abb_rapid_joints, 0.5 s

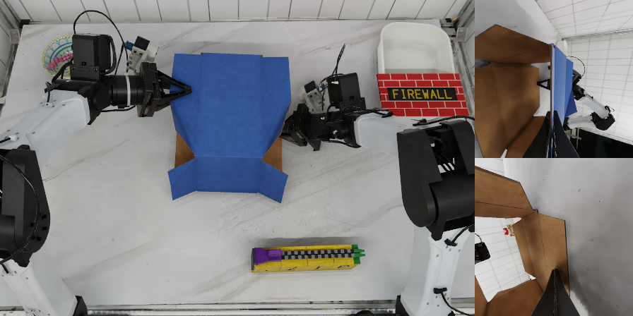R joints 12 124 71 -5 -47 41, 427 -86 13, 20 79 -58, -14 -56 -82, 0. L joints -6 113 79 -13 63 -41, 444 108 155, 21 -92 -34, 0 -35 94, 3. Camera -7 6 846, 40 0 -91, -1 -100 0
T_ROB_R: MoveAbsJ [12.3,123.8,70.9,-4.8,-46.9,40.7], vmax, fine, tool0;
T_ROB_R: g_MoveTo 0.0;
T_ROB_L: MoveAbsJ [-5.5,112.6,78.7,-13.0,62.6,-41.4], vmax, fine, tool0;
T_ROB_L: g_MoveTo 2.6;

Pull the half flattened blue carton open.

T_ROB_R: MoveAbsJ [12.2,124.4,70.6,-6.1,-45.3,40.9], vmax, fine, tool0;
T_ROB_L: MoveAbsJ [-6.1,109.0,74.2,-11.3,61.8,-42.4], vmax, fine, tool0;
T_ROB_L: g_MoveTo 0.0;
